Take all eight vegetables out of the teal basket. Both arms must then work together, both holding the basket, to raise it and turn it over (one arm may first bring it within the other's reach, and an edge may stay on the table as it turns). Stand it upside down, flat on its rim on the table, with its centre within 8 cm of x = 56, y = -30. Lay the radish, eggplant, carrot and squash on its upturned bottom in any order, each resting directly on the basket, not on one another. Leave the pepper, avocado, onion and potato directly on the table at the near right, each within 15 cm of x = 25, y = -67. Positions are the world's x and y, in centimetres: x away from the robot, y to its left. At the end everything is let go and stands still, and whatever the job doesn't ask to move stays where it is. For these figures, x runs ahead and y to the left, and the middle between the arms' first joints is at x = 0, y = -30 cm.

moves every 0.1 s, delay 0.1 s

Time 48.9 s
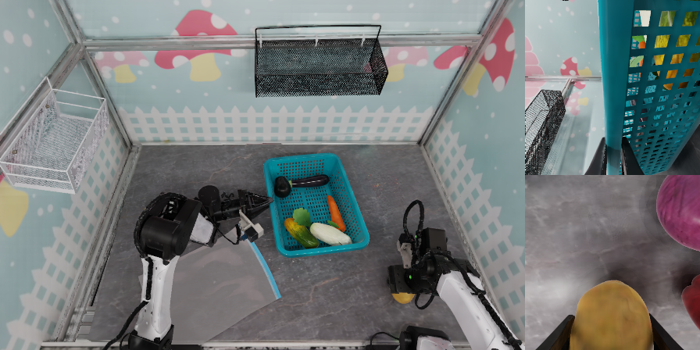C551 R590714325501597525600500498062 L503696381597500523500600499013

R501497512508504500500
R501497512508503500500
R501498511508503500500
R501498511508503500518
R501497511509503500518
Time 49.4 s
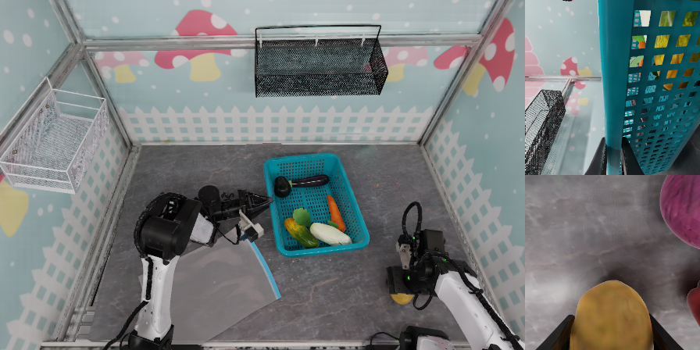C551 R590715325501597526600500497067 L503696381597500523500600499013

R501495512508502500512
R501490513508502500500
R501489513509502500500
R501489511508502500500
R501490510507502500500
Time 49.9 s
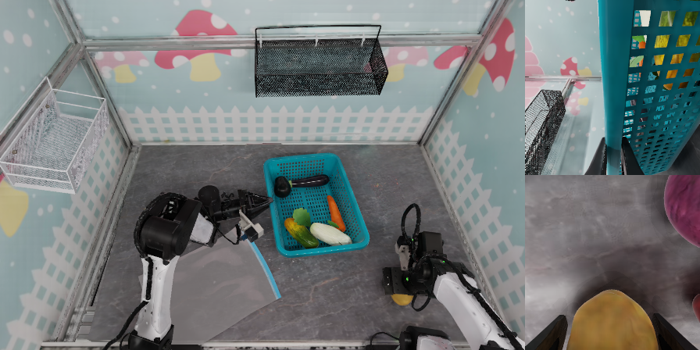C551 R590716326501596528600500496078 L503696381597500523500600499013

R500493506505502500500
R500496504
R500497503
R500498501
hold
